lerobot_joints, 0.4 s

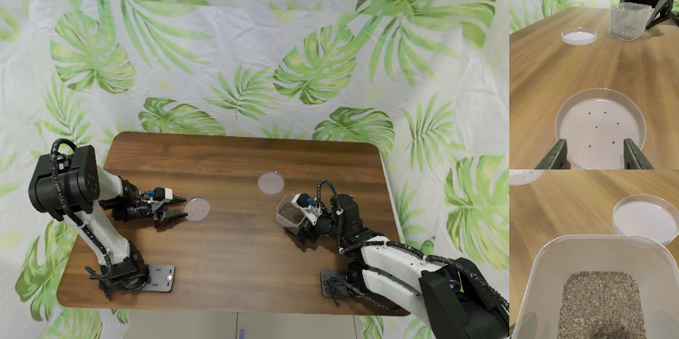R joints 24 59 3 16 -28 -20, 189 -141 35, 43 70 -57, 84 -54 -2, 94. L joints 19 107 29 -32 73 111, 208 212 32, 22 -94 -27, -97 -23 1, 45. Camera -122 -2 835, 51 -1 -86, 3 -100 3
{"right_j1.pos": 23.7, "right_j2.pos": 58.5, "right_j3.pos": 2.9, "right_j4.pos": 15.6, "right_j5.pos": -27.5, "right_j6.pos": -19.8, "right_grip.pos": 100, "left_j1.pos": 19.1, "left_j2.pos": 107.2, "left_j3.pos": 29.1, "left_j4.pos": -32.4, "left_j5.pos": 73.4, "left_j6.pos": 110.9, "left_grip.pos": 48}

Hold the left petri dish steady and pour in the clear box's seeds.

{"right_j1.pos": 26.3, "right_j2.pos": 63.7, "right_j3.pos": 3.9, "right_j4.pos": 20.9, "right_j5.pos": -23.9, "right_j6.pos": -17.4, "right_grip.pos": 100, "left_j1.pos": 18.6, "left_j2.pos": 107.4, "left_j3.pos": 27.3, "left_j4.pos": -28.7, "left_j5.pos": 70.2, "left_j6.pos": 109.1, "left_grip.pos": 46}
